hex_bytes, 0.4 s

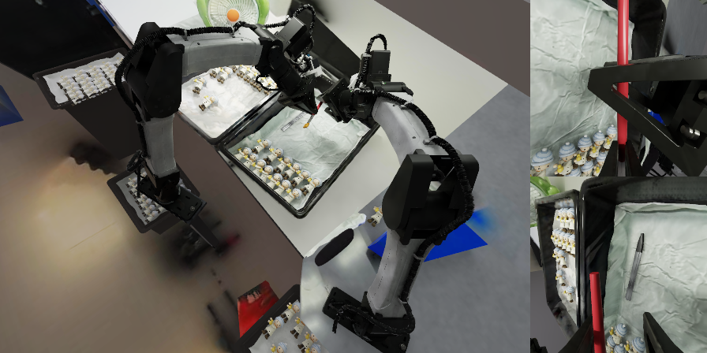R 177 575 518, -43 71 56, 60 69 -40, 42. L 135 552 471, 66 71 -25, 62 -70 -37, 7. Camera 715, 0 90 43, 100 0 0

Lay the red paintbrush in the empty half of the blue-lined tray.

7FE8087FB7F67EF7F99CC800800800800800800FD3
